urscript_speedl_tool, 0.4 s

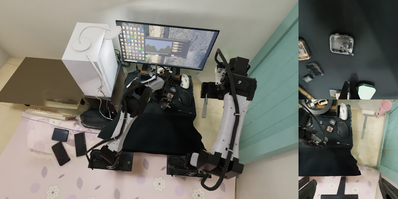R 286 637 385, 4 89 45, 100 0 -8, 92. L 73 993 540, 3 100 4, -63 5 -78, 2. Camera 1062, 1 88 48, 100 -1 0

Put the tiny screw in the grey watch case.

speedl(in_tool([0.000, 0.000, 0.000, 0.00, 0.00, 0.00]), a=5) # right
rq_move(0) # right
speedl(in_tool([0.046, -0.038, 0.025, 0.01, 0.02, 0.01]), a=5) # left
rq_move(255) # left
